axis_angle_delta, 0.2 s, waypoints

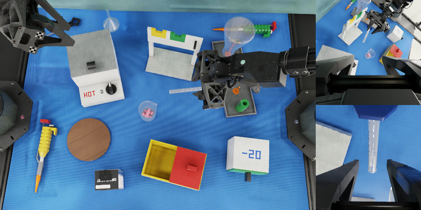R 96 -107 56, 12 30 -95, -98 -12 -16, 32. L 106 187 319, 2 -75 -67, -82 -39 41, 51. Camera -180 4 819, 27 0 -96, 3 -100 1

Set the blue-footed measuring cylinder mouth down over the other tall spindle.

right position: 0.1 0.2 -0.5; gripper: 3.1
left position: 0.0 0.0 0.0; rotation: 0.57 0.80 0.18 0.1; gripper: 5.2
